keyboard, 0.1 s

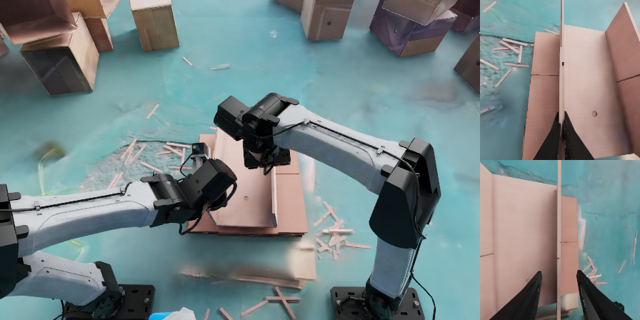R 75 578 421, 21 89 41, 97 -22 -2, 52. L -72 631 371, 14 74 66, 99 -16 -3, 5. Camera 755, 0 81 58, 100 0 0

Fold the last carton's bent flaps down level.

R> a3 L> d1 s2 x5
